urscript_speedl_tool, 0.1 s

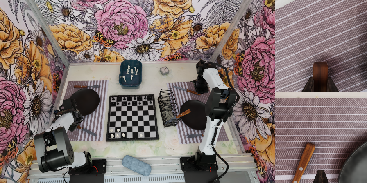R 418 869 532, 22 98 -1, 8 -3 -100, 0. L -400 906 323, -34 93 13, 40 2 92, 17. Camera 927, 0 85 53, 100 0 0

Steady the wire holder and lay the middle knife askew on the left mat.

speedl(in_tool([0.000, 0.000, 0.000, 0.00, 0.00, 0.00]), a=5) # right
rq_move(255) # right
speedl(in_tool([0.000, 0.000, 0.000, 0.00, 0.00, 0.00]), a=5) # left
rq_move(220) # left
